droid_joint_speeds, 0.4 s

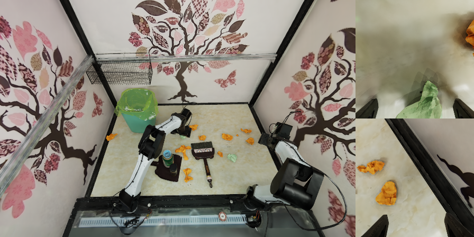R joints -30 79 46 -20 1 1, 307 -488 123, 52 -33 -79, -52 -86 1, 70. L joints -32 140 114 -50 -3 -16, 445 31 14, 23 -6 -97, -28 -96 0, 90. Camera -125 56 888, 63 0 -77, -2 -100 -1

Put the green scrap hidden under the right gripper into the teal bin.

[0.00, 0.00, 0.00, -0.01, 0.00, 0.01, 0.24, 0.00, 0.00, 0.01, -0.01, 0.00, 0.00, 0.02]
